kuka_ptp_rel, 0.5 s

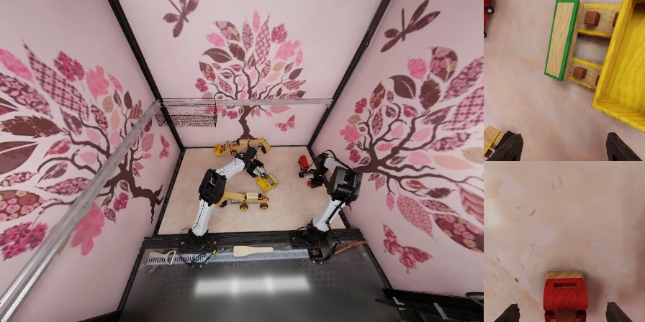R joints -21 113 81 -57 1 -100, 340 -440 39, 2 -1 -100, 98 -20 2, 67. L joints -35 126 103 -33 23 100, 411 -71 100, 19 -61 -77, -53 59 -61, 65. Camera -140 80 871, 64 -3 -77, -4 -100 0

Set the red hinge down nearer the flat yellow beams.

R: PTP_REL {A1 0.13, A2 0.15, A3 0.26, A4 -0.26, A5 0.09, A6 0.70}
R: GRIP(67.6)
L: GRIP(64.5)
